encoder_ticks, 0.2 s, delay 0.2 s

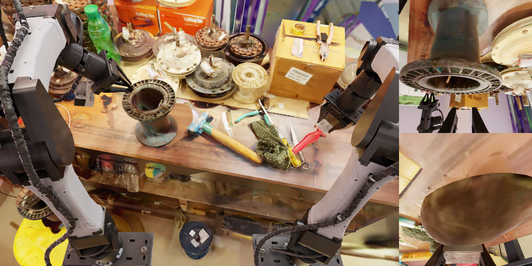R joints -24 112 91 -76 -9 26, 323 -346 94, -3 19 -98, -78 -62 -10, 37. L joints 11 102 95 -77 37 -102, 361 201 199, 21 -57 -80, 93 36 -1, 18. Camera -102 11 686, 55 0 -84, 1 -100 1
1773,3318,3082,1189,1941,2345,37,2179,3206,3129,1176,2468,885,18

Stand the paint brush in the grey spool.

1874,3174,3000,1248,1902,2338,0,2221,3127,3193,1090,2359,957,18
